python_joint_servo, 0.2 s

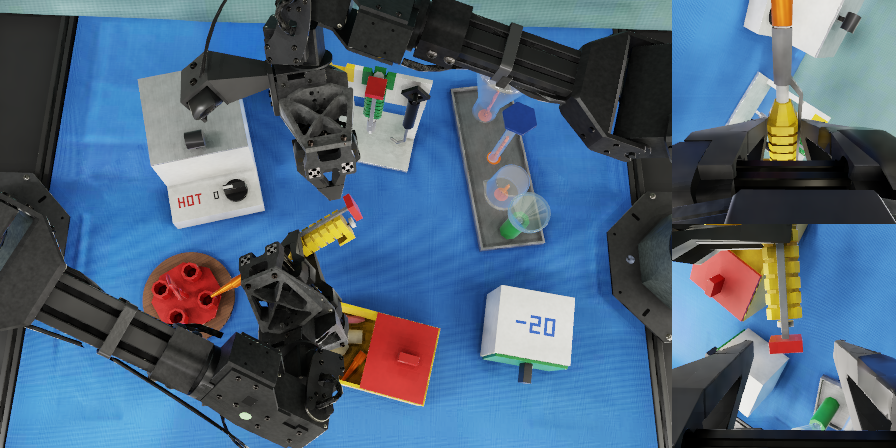R joints -16 36 -42 29 109 -22, 42 16 220, -50 -10 -86, 84 19 -51, 43. L joints -24 31 -6 50 102 118, -21 45 154, 88 10 -47, 37 47 80, 26. Camera -180 4 819, 27 0 -96, 3 -100 1
right.servo_j([-0.274, 0.627, -0.733, 0.503, 1.905, -0.392])
right.gripper.move(0.043)
left.servo_j([-0.422, 0.544, -0.109, 0.880, 1.781, 2.051])
left.gripper.move(0.026)

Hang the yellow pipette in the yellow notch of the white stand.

right.servo_j([-0.252, 0.652, -0.760, 0.503, 1.938, -0.417])
right.gripper.move(0.044)
left.servo_j([-0.419, 0.533, -0.110, 0.881, 1.783, 2.050])
left.gripper.move(0.000)
